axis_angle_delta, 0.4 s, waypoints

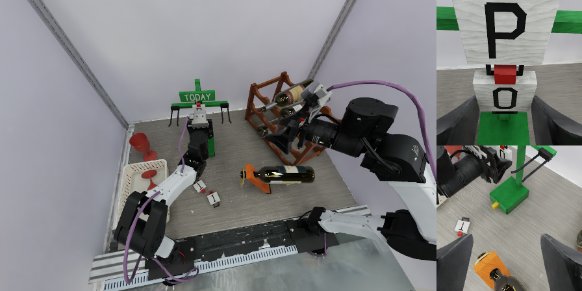R 244 -108 443, 74 62 -27, 64 -77 0, 69. L 466 106 256, 100 -10 1, -10 -100 1, 50. Camera -27 107 824, 53 -8 -84, -17 -99 -1

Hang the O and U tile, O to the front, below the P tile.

right position: 0.1 0.0 0.0; rotation: 0.36 -0.02 0.93 0.8; gripper: 7.0
left position: 0.2 0.0 -0.8; rotation: 0.92 0.34 0.18 0.4; gripper: 4.5
